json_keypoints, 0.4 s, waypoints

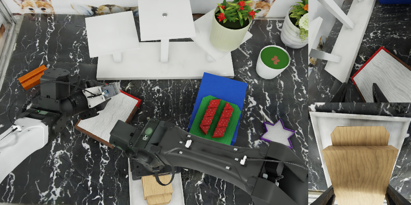R 164 13 61, 1 -2 -100, 16 -99 2, 76. L 372 163 109, 61 -52 -59, -79 -34 -51, 39. Camera -17 6 836, 44 1 -90, 2 -100 -1
{"right": {"points": [162.5, 14.7, 180.7, 156.3, 59.8, 59.8, 171.5, -34.5, 61.6]}, "left": {"points": [299.3, 225.9, 179.8, 349.1, 152.8, 93.5, 395.8, 173.1, 123.5]}}

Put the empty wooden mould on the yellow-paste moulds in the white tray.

{"right": {"points": [161.7, 16.7, 172.7, 155.6, 55.9, 52.7, 168.1, -22.8, 52.8]}, "left": {"points": [298.5, 224.9, 179.4, 348.8, 152.4, 92.7, 395.7, 172.8, 123.5]}}
